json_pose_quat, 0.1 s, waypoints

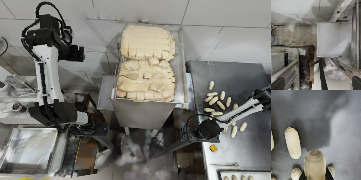R 218 -715 84, 3 -2 -100, -40 -92 0, 21. L 273 363 487, 45 2 -89, 1 -100 -2, 94. Camera -183 43 1047, 46 2 -89, 5 -100 0
{"right": {"position": [0.218, -0.715, 0.084], "rotation": [0.005, 0.978, -0.206, 0.016], "gripper": 0.021}, "left": {"position": [0.273, 0.363, 0.487], "rotation": [0.009, -0.973, -0.005, -0.232], "gripper": 0.094}}

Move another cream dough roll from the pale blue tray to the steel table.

{"right": {"position": [0.214, -0.724, 0.047], "rotation": [-0.006, 0.979, -0.204, 0.001], "gripper": 0.019}}
